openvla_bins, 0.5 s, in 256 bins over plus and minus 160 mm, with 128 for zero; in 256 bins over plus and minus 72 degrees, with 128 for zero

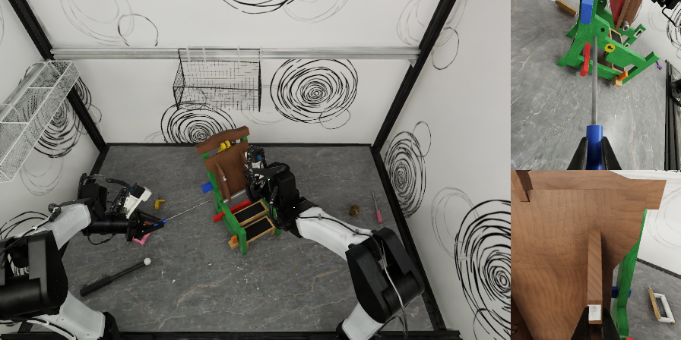R -20 11 876, -53 -41 74, 83 -44 35, 8. L -283 157 859, 85 11 52, 48 26 -84, 14. Camera 897, 1 -64 -77

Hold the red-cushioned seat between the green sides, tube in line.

127 134 142 128 128 128 0 128 128 128 128 127 128 0
